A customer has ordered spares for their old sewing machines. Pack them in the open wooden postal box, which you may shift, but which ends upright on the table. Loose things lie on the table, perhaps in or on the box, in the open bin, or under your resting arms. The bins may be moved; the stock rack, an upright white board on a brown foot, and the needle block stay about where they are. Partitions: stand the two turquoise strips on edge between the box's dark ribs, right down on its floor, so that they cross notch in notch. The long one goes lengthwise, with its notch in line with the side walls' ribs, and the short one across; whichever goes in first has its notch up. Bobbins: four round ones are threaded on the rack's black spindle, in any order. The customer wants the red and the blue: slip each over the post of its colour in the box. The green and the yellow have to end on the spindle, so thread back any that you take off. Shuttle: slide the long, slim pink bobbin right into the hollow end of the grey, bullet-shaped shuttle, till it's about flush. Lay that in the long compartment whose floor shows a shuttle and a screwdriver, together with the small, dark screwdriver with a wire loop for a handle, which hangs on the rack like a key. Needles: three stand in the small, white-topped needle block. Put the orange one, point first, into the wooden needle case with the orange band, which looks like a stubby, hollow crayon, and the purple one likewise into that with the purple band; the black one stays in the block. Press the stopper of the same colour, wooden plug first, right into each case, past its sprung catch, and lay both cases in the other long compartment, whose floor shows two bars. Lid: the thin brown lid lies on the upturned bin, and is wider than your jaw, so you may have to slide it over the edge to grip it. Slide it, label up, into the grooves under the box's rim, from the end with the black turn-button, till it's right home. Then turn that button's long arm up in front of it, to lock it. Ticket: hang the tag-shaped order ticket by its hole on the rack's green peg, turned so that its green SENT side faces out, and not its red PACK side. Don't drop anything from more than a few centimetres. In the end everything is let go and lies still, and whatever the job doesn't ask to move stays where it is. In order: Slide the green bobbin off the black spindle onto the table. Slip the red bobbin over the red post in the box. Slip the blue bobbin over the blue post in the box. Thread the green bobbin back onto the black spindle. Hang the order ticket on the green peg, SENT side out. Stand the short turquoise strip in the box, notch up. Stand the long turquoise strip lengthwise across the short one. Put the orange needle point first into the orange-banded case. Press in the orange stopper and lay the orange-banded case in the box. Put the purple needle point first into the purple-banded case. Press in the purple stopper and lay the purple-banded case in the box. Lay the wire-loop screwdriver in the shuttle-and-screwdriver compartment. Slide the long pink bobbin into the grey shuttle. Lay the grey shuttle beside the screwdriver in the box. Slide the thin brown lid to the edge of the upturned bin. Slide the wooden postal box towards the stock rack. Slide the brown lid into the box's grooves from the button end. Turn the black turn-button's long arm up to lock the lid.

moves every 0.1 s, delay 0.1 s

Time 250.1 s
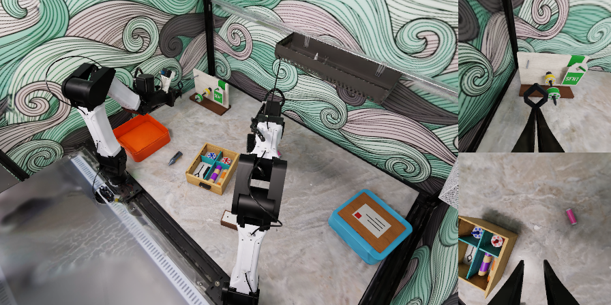C550 R528678399490591541599509504031 L446678481557535574580495440005

R526504521509485499500 L502512470489498509496
R526509520509486499500 L500513470488497509496
R524514520509485499500 L499518468486497509496
R528519523510484498500 L502516463484497510496
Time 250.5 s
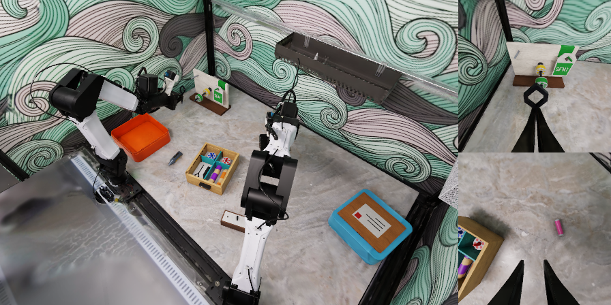C550 R539682403487588545599507515031 L448677471553547571581496442005

R522517519508487499500 L501513469488497508496
R524517518508487498500 L501513467486497509496
R524516520509487498500 L502511465485496510496
R523516521510487498500 L504508464485496509496
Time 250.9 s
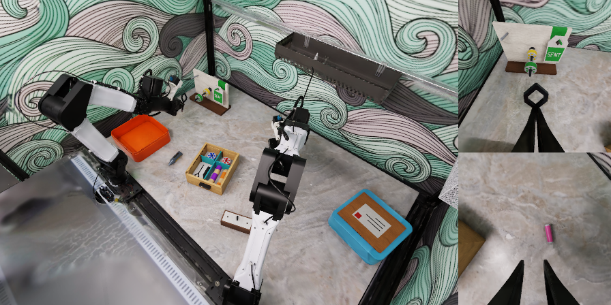C550 R548688407485587547597503526031 L450680459548561563582495443005

R520516516508489499500 L505503463485496509496
R515514512506490500500 L503504462484495510496
R509507512506491501500 L502506464485495510496
R503503510506493501500 L501507461484495511496
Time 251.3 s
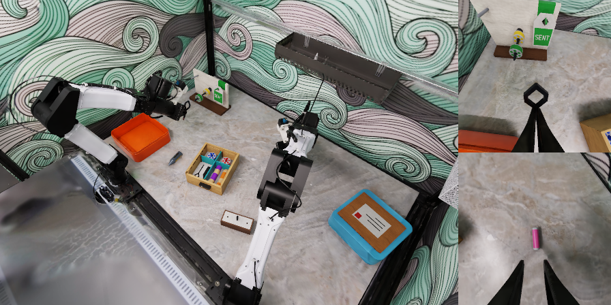C550 R555693410483585549595500533032 L455679447544572554582494443005

R499502506504495502500 L500507459483494511496
R497502505503497502500 L500506463484494511496
R497502504503497503500 L501505462484494511496
R498502504502498503500 L500507460483493512496
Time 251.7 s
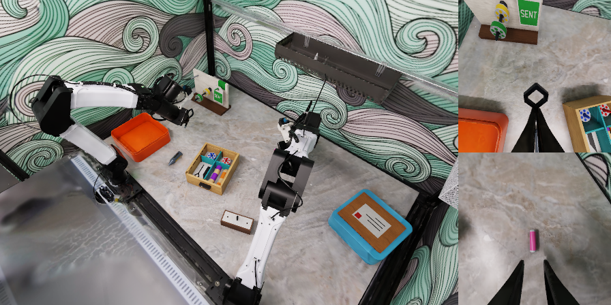C550 R555693411482585550594499535032 L458678434537582543583492445005

R498502504502498502500 L499510463484494512496
R499503504502498502500 L499511462483494513496
R500502503 L499511460482493514496
R501500502 L500510463484494513496
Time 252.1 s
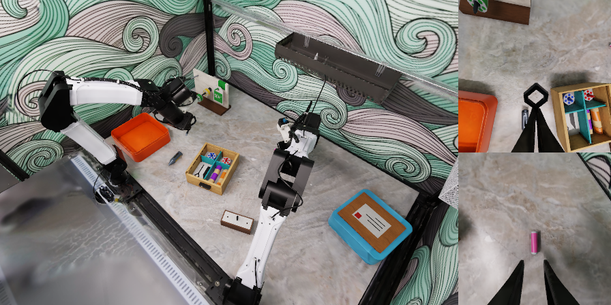C550 R554694411480584551593500536032 L461678424529590532585491448005

R501498502 L501509460483494512496
R501498501 L499509457482494513496
L500509460483495512496
L502510456482496512496
